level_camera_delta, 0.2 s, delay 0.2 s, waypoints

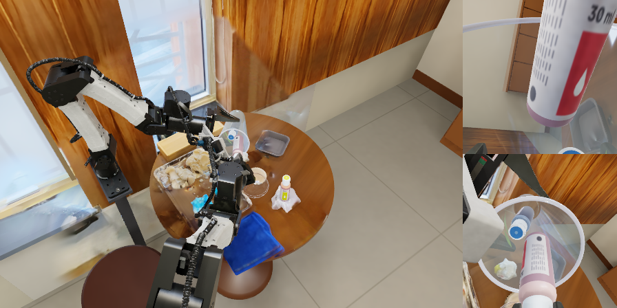R 10 736 608, 11 22 97, 88 -48 1, 21. L 2 758 731, 98 22 -3, -21 92 -32, 76. Camera 944, 0 76 65, 100 0 0

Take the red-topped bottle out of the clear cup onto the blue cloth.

R499486418473514516494 L499500502499499500491
